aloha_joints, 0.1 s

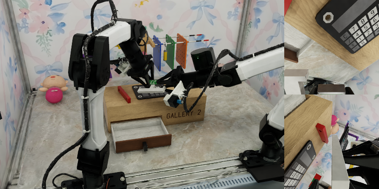R joints 56 72 42 10 3 -108, 237 25 223, 57 75 -35, -5 45 89, 31. L joints -32 95 93 -70 20 -85, 275 65 221, 6 -45 -89, 74 -58 34, 30. Camera -658 297 701, 85 -19 -49, -21 -98 0
[-0.561, 1.651, 1.629, -1.224, 0.346, -1.479, 0.32, 0.977, 1.254, 0.734, 0.170, 0.044, -1.878, 0.34]

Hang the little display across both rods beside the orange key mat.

[-0.561, 1.655, 1.630, -1.224, 0.346, -1.479, 0.00, 0.970, 1.267, 0.752, 0.178, 0.045, -1.878, 0.33]
